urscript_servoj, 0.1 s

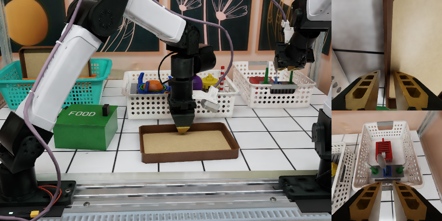R joints -7 92 60 -13 -4 -2, 438 -352 135, 71 -3 -70, -5 -100 -1, 19. L joints -50 129 101 -61 0 37, 278 -26 17, 0 -1 -100, -100 -5 0, 23. Camera -572 51 403, 93 -4 -37, -4 -100 0
servoj([-0.1152, 1.6000, 1.0498, -0.2271, -0.0692, -0.0390]) # right
rq_move(202) # right
servoj([-0.8686, 2.2545, 1.7574, -1.0674, 0.0060, 0.6376]) # left
rq_move(193) # left

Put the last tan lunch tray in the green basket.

servoj([-0.1154, 1.6021, 1.0607, -0.2307, -0.0759, -0.0461]) # right
rq_move(194) # left
